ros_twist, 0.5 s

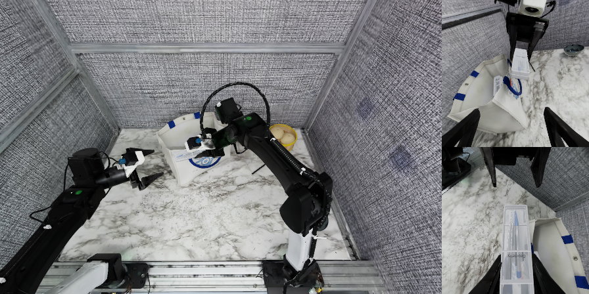R 346 29 285, 2 80 -60, 84 31 45, 36. L 295 169 284, 53 -82 -22, -83 -45 -33, 85. Camera -58 -56 795, 64 0 -77, -1 -100 0

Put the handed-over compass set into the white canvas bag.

right_twist: {linear: {x: -0.002, y: -0.003, z: -0.013}, angular: {x: -0.04, y: 0.00, z: 0.00}}
right_gripper: {position: 0.000}
left_twist: {linear: {x: 0.044, y: -0.136, z: -0.023}, angular: {x: -0.01, y: 0.00, z: -0.07}}
left_gripper: {position: 0.086}
